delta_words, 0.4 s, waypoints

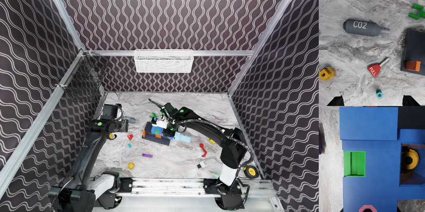R 37 742 375, -30 95 9, 29 0 96, 39. L -222 673 386, 4 85 53, 100 -2 -5, 62. Camera 890, 0 79 62, 100 0 0

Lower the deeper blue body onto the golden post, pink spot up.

R left 3 down 4 away 2 tipaway 0 close 39 L right 0 tipaway 0 open 1
